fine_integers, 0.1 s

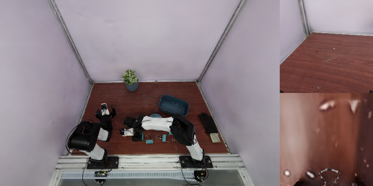R 165 92 15, -1 15 -99, 100 -1 -1, 50. L 354 333 119, 94 32 -12, 31 -95 -9, 87. Camera -122 53 874, 64 1 -77, -1 -100 -1
16535,9214,1470,-21551,-21229,-1448,5011,35363,33258,11892,-21458,-2566,-18756,8680

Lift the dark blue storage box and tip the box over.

17005,8520,6323,-21952,-20748,-1562,5030,35359,33263,11900,-21452,-2572,-18758,8680
